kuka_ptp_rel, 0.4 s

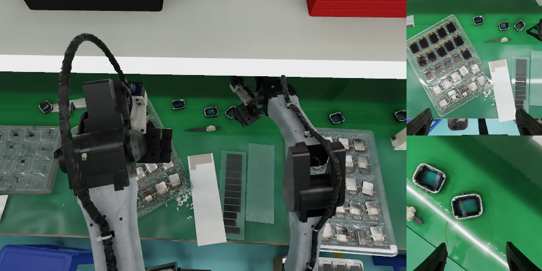R joints 8 127 101 -42 -11 -28, 508 -51 58, 35 25 -90, 62 -79 2, 67. L joints 13 78 99 -83 6 12, 281 200 309, 48 0 -88, -1 -100 0, 93. Camera 41 58 836, 44 3 -90, 3 -100 -2

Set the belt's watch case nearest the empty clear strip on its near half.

R: PTP_REL {A1 0.18, A2 4.97, A3 8.15, A4 -4.52, A5 -0.74, A6 -1.87}
R: GRIP(66.5)
